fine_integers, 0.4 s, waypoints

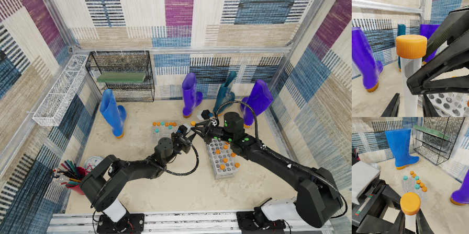R 335 -25 248, 47 83 -30, 87 -49 0, 14. L 339 -17 202, 71 -70 -4, -71 -71 -1, 29. Camera -114 60 889, 62 0 -78, -2 -100 -1
33496,-2539,24771,-18475,-10725,-13580,1447,33892,-1684,20169,17973,-7515,17406,2916

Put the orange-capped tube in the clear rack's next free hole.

33441,-2502,24769,-18444,-10741,-13551,1012,30930,1232,21425,20161,-8360,15458,3076
